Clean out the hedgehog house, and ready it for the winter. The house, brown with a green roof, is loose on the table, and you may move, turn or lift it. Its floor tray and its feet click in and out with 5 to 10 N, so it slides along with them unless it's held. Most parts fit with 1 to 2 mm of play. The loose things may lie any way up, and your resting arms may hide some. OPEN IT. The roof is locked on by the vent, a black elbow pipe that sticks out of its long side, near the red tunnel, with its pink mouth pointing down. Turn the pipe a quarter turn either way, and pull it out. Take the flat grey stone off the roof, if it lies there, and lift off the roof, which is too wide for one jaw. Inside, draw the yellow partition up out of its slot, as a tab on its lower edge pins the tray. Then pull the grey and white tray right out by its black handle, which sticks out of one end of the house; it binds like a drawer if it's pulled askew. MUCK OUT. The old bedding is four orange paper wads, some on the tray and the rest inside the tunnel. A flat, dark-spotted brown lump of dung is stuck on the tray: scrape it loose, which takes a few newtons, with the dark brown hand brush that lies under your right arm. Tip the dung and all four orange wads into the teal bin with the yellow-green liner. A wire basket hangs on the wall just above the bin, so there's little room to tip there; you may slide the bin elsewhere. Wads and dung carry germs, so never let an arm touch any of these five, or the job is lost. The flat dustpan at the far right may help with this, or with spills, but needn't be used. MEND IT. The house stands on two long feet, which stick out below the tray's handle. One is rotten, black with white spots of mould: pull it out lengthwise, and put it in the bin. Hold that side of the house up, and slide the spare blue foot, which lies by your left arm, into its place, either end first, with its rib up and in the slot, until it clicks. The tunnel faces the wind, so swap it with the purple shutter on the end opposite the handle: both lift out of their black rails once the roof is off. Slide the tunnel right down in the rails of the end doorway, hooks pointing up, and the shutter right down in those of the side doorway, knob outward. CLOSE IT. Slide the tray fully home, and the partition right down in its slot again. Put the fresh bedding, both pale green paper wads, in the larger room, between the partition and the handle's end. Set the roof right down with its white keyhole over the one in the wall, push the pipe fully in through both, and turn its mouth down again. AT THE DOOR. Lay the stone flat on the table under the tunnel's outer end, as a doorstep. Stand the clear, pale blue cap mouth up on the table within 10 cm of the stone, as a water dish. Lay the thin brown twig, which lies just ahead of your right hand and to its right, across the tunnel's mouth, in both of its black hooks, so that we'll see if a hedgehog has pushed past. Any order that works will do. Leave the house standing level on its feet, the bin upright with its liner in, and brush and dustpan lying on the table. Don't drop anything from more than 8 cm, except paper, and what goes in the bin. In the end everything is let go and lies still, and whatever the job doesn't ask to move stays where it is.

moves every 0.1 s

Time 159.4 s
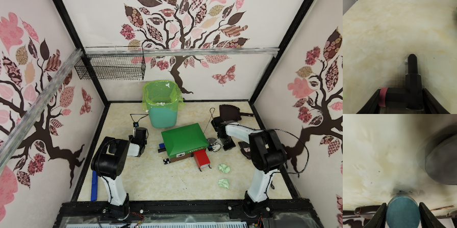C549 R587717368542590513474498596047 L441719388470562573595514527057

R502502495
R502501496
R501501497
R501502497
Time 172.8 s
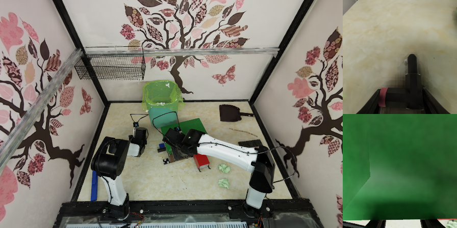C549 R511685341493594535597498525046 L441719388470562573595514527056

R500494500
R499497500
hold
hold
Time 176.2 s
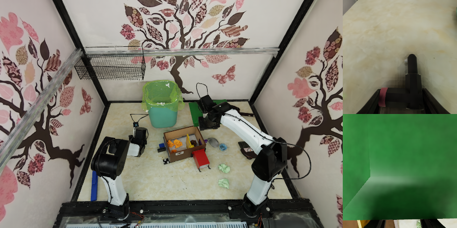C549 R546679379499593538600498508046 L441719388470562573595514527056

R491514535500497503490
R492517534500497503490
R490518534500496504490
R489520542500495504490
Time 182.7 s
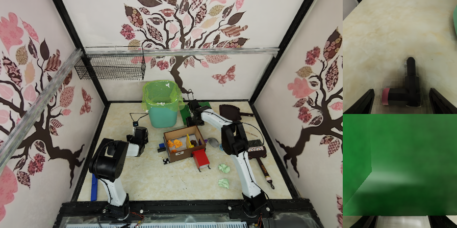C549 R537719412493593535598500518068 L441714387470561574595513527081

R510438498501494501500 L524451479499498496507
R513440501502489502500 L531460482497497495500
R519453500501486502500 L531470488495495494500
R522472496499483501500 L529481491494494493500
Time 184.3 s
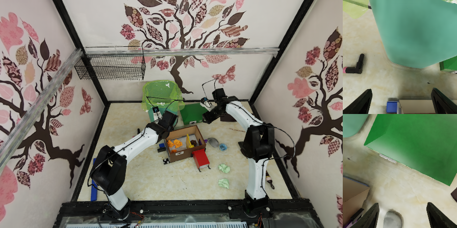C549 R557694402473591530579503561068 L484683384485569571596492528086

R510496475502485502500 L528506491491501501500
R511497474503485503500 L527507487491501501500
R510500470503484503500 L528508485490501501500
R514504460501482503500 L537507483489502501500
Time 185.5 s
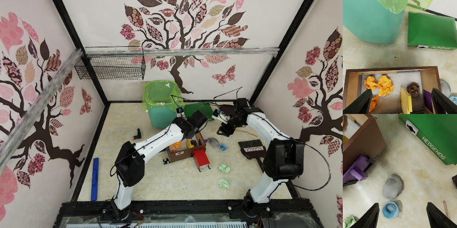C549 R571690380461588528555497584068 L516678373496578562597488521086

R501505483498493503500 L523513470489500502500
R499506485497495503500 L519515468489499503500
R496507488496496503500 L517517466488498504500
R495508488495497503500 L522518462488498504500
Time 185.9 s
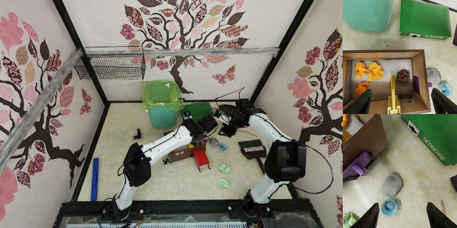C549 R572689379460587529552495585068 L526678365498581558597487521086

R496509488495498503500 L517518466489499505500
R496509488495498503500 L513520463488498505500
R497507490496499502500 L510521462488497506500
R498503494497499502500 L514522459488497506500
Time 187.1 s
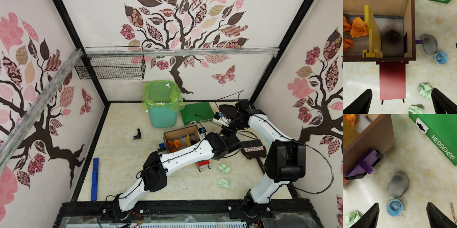C549 R570691376457587524550501587068 L542686343497589546596490525086

L494520486494498507500
L493522487494499508500
L493523487494499508500
L493524487494499508500
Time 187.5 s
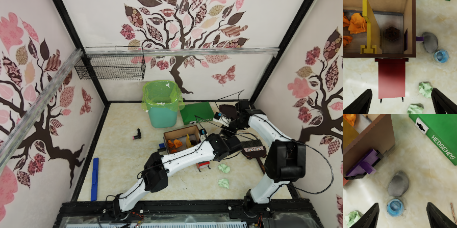C549 R570691376457587524550501587068 L543687342497589545596490526086

L492523487495499508500
L492522489495500508500
L491520490495500508500
L491517491495500508500
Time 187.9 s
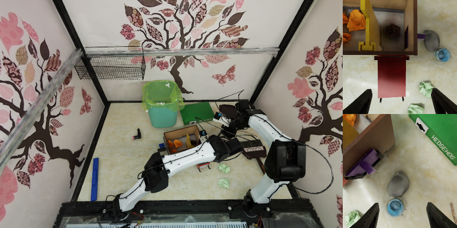C549 R570691376457587524550501587068 L543688341496589545596491526086

L491517491495500508500
L491517491495500508500
L491515492496500507500
L493510494497500505500
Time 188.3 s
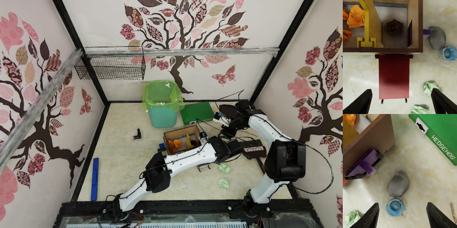C549 R570691376457587524550501587068 L542692339493590543596495526086

L494504496498500503500
L497501499
hold
hold
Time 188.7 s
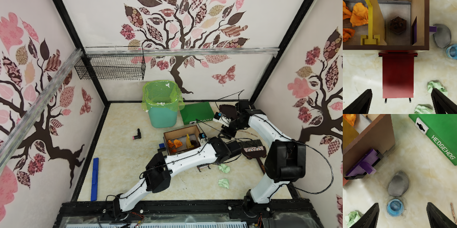C549 R570691376457587524550501587068 L541692339491591541596498526086

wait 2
L499511503500499500500
L498520505
L499519506
L502514508502499497500
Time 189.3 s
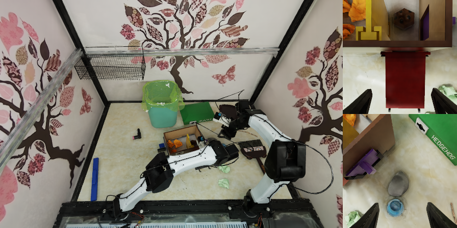C549 R570691376457587524550501587068 L539700338487591540596503527086

L506509510503499495500
L504509510503499496500
L504505511503499496500
L504500511503499496500
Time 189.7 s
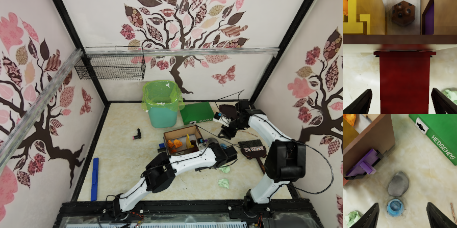C549 R570691376457587524550501587068 L539704338487591540596502527086

L502500511502499496500
L501501510502499497500
L500503510502500497500
L501502510502500497500
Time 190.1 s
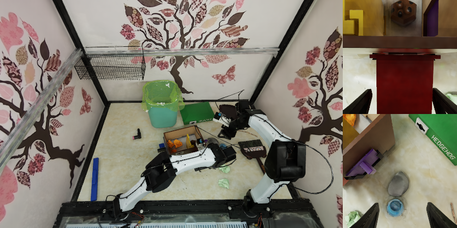C549 R570691376457587524550501587068 L539707339487591540596501527086

L501502509502500497500
L503496509502500497500
L503494508502500497500
L503493508502500497500
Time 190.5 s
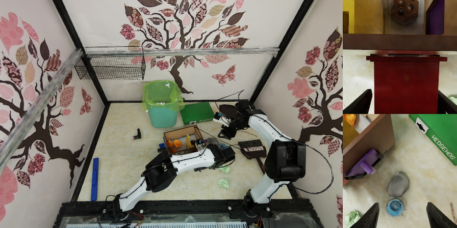C549 R570691376457587524550501587068 L539709340488591540596501528086

L502493508502500497500
L502493508502500497500
L501493508
L501493506
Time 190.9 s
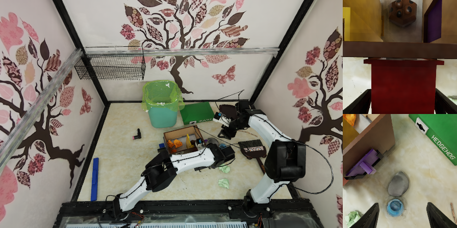C549 R570691376457587524550501587068 L539709341489591541596499528086

L500493504
L501493502
L501493501
L501493500
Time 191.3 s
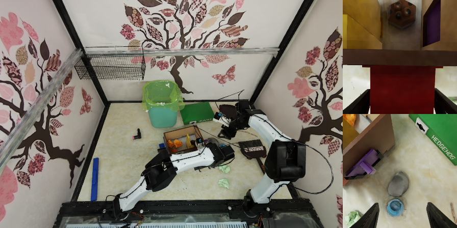C549 R570691376457587524550501587068 L539709341489591541596499528086

L500494500
L500495500
L500497500
hold
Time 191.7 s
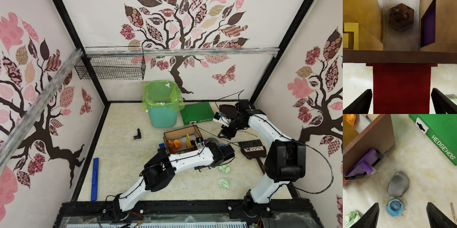C549 R570691376457587524550501587068 L539707341491591541596497528086

hold
hold
L500501500500500501460
L500501500500500501460
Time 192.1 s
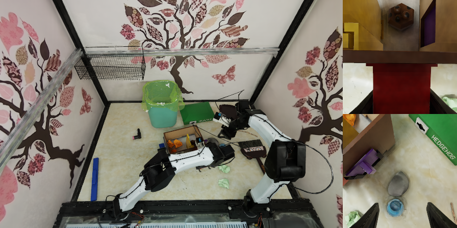C549 R570691376457587524550501587068 L539707341491591541596497528064

L500501500500500501460
L500501500500500501460
L500501500500500501460
L500501500500500501460
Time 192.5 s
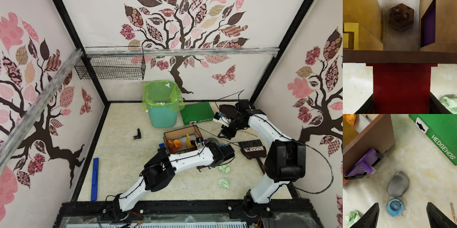C549 R570691376457587524550501587068 L539707341490591541596497528060

L500492500
L500484501
L499479501
L498478500
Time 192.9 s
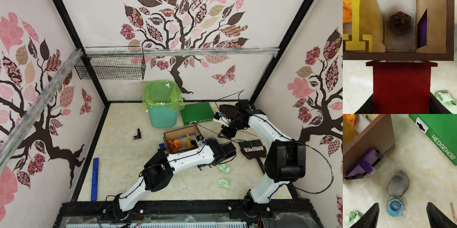C549 R570691376457587524550501587068 L540701341491591541596497528060

L497480500
L498481500
L497490500
L496498500
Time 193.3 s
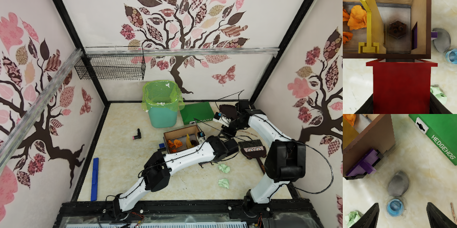C549 R570691376457587524550501587068 L540694342492590542596496528060

L496506500499500503490
L497507500
L499506501
L499506501
L499506501
L499506501
L499506501
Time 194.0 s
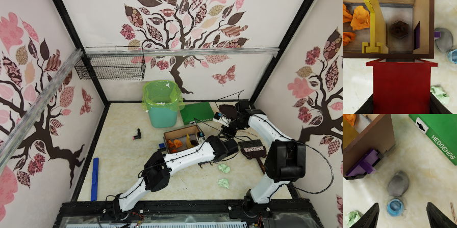C549 R570691376457587524550501587068 L539694341491590542596497527060

L499506501
L500505501
L500503501
hold
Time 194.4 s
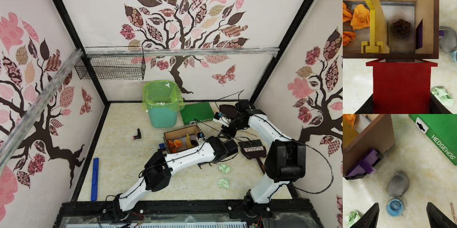C549 R570691376457587524550501587068 L539695341489591541596499527060

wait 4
L499492496500504501490
L497484493499508503490
L494478488499515506490
L492472484499521507490
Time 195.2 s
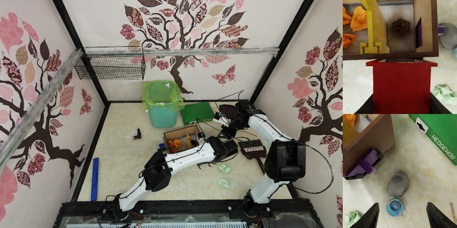C549 R570691376457587524550501587068 L538695341488591540598503521060

L489467482500525508490
L486462482501527508490
R497500499500496500500 L486461484502528507490
R493500497500492500500 L487465485502529508490
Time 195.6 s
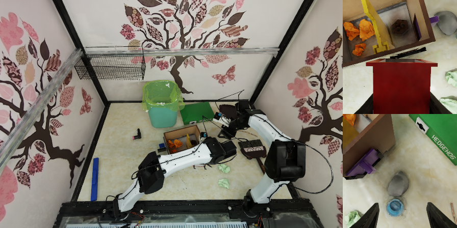C549 R570691376457587524549501587068 L534689337489590542599514497060

R487500495501485501500 L487469489502529508490
R481498492501479502500 L488470493503529508490
R475497490501474504500 L488469498504528508490
R471497487500471505500 L488466503505528508490
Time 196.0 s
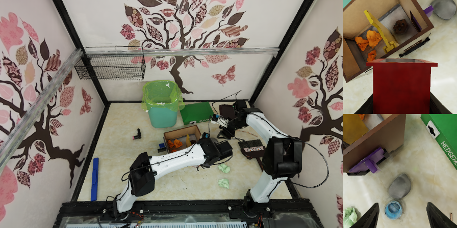C549 R567693376454587517534500594068 L528684336490589545592525471060

R471497485500470505500 L487462511507528508490
R472496484499469505500 L485461517508528508490
R474494483499470505500 L482458526510525508490
R476494483499471505500 L482457532511524508490
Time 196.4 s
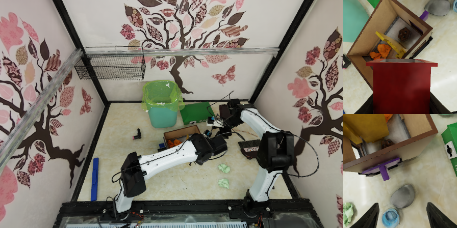C549 R561693375450586504507499600068 L523677341493586551579536450060

R481494482498477504500 L487462526510519506490
R482496482497479504474 L488463526511518506490
R483497482497481504474 L489462527511517506490
R482499483497481504486 L488460530512516505490
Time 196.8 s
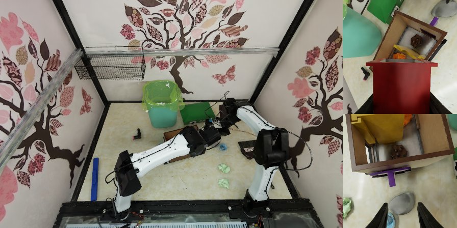C549 R557693373449586496488498599043 L518670350493582557565547441060

R483502483497485504500 L486456534513515504490
R485503485497488504500 L487453534514515504490
R486505486496491503500 L488451535514515504490
R489504487496493503500 L494459525512512501490
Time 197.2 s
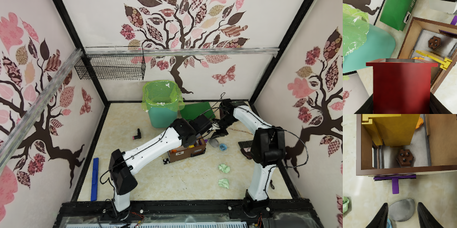C549 R554695372449585491477497597043 L511664360492577564551558437060

R491502488495495503500 L496456526513512500490
R493499489496497503500 L496451528515513500490
R494498489496498503500 L492446532517514500490
R494498489496498503500 L491442536519514500490
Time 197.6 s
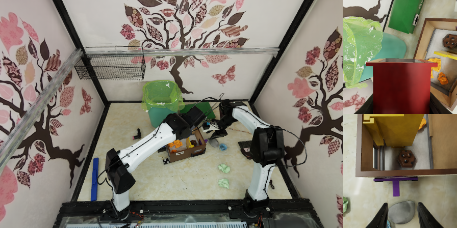C549 R553695371449585490475497597043 L507658369494572569539566435060

R494498489496498503500 L493440536520515501490
R495499489496498502500 L496445532519515501490
R497499491496499501500 L499446533520516501490
R499500494497500501500 L500445534521517501490
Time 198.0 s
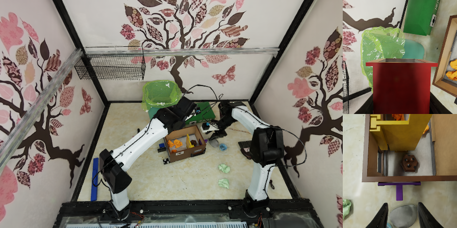C549 R552695369447584487474499597043 L503650379497563578525576440060

R500500496 L503448529520516498490
R500501498 L506446531522516498490
L509443533524518497490
L511445528522516495490
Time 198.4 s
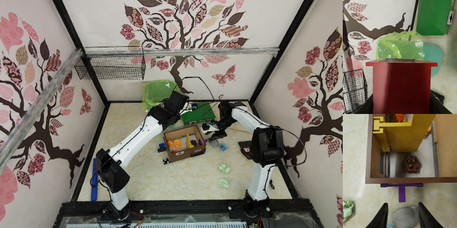C549 R552695369447583485474500597043 L500645390502554584512584446060

L511444528524516494490
L513444526525515494490
L513446525525515494490
L512446518522513492490
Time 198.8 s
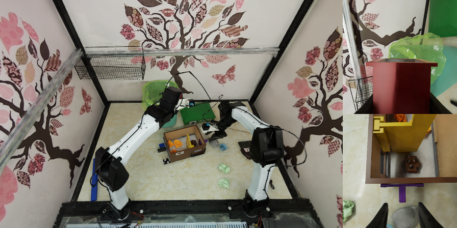C549 R552695368447583485474500597043 L499642397508545589504589454060

L513446515522512491490
L513450513521511491490
L513454512520510491490
L511455510518509491490
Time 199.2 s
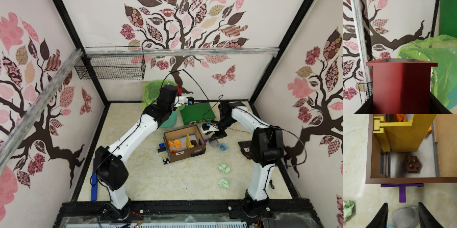C549 R552695368447583485474500597043 L499638403513536592501593464060

L511455509518509491490
L511457508517509491490
L511460508517509492490
L511461508516508492490
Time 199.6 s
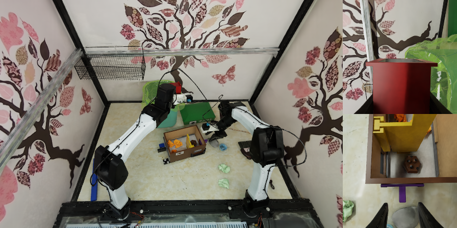C549 R552695368447583485474500597043 L499635406516530594500595470060

L512462505514508492490
L513465503513507492490
L513467501511506492490
L512469501511506492490
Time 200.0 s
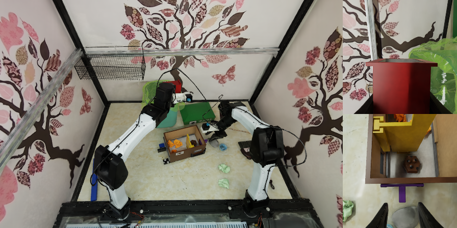C549 R552695369447583485474500597043 L499634407517527595499596473060

L512470501510506491490
L512469500510506491490
L510471500509505492490
L507475500508503493490
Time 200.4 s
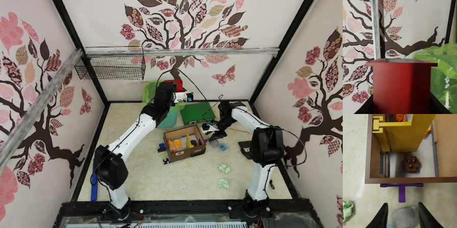C549 R552695369446583486474500597043 L501631407522523595501597476060

L504479500507502494490
L502482499505500495490
L500487499503500497490
L499492498
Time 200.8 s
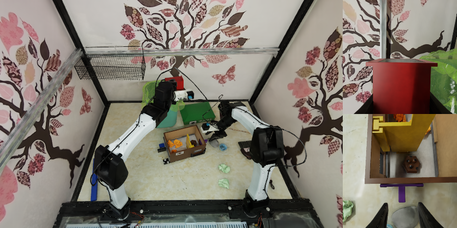C549 R552695369446583486474500597043 L502628407524518595505598480060

L499494498
L499496498
L499496498
L499496498
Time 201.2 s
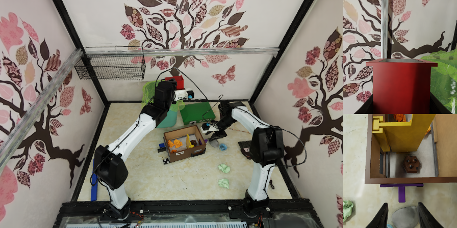C549 R552695369446583486474500597043 L502627407524518595505598481060

L499497499
L499499499
hold
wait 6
L497497510507503501490
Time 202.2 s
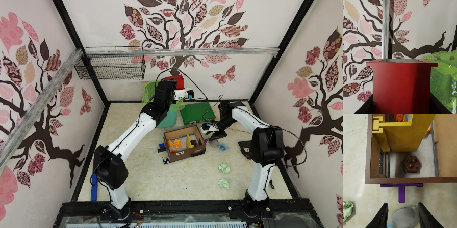C549 R552695369446583486474500597043 L502626407524517596506598481060

L495493522515506502490
L493493530523508502490
L493497534526509503490
L497504529523510498490
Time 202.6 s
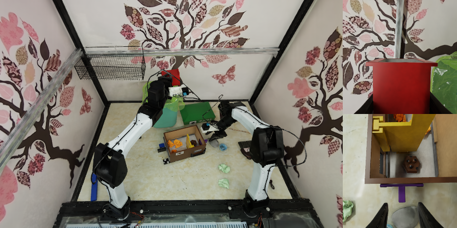C549 R552695369446583486474500597043 L498622414529499596507600499060

L500508523518511494490
L500508512509510487490
L499504504503509481490
L498504500498509476490
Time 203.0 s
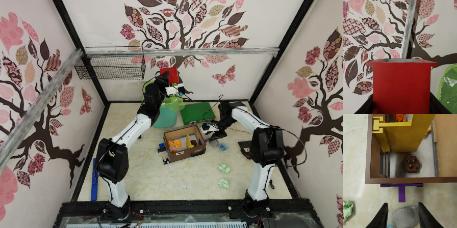C549 R552695369446583486474500597043 L496622418534487593516598508060

L496508500494508474490
L493509500492508473490
L491506499492507472490
L490504499493507471490
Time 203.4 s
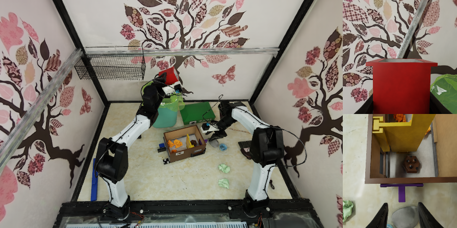C549 R552695369446583486474500597043 L495624418536485592543590497060

L490501498493507471490
L489499498494507471490
L488498497495507471490
L489499498495507471490
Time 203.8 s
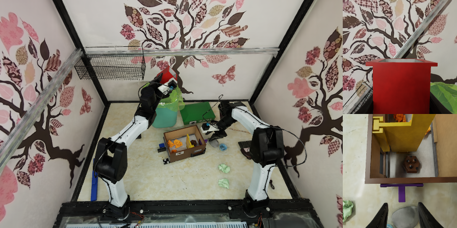C549 R552695369446583486474500597043 L492624418536482592566575489060

L489500499495507471490
L489500500495508471490
L489502501496508471490
L488503502496508471490
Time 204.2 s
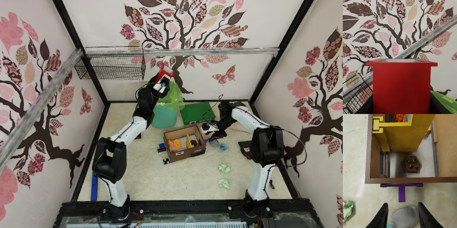C549 R552695369446583486474500597043 L488622418535477591583553481060

L489506503496508472490
L489508505496509472490
L489512507496509472490
L489516509496509473490
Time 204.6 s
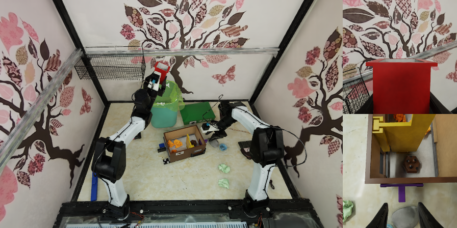C549 R552695369446583486474500597043 L485618418533467588593527475060

L490522511495509476490
L493526512495508482490
L494527512495507484490
L494526511496507484490
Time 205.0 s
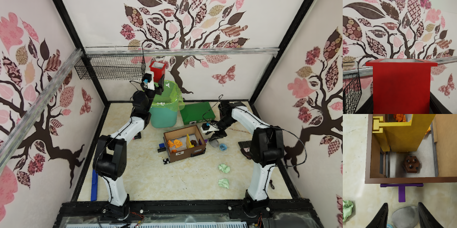C549 R552695369447583486474500597043 L482618419532462587595506468060

L494526511496507485490
L494527511496506488490
L494526511496505490490
L497526510496503494490
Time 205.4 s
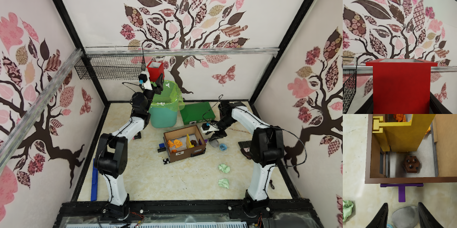C549 R552695369447583486474500597043 L480618419531457585593493463060

L499526509496502497490
L500527509496501500490
L500528510496500501490
L500529511496500502490
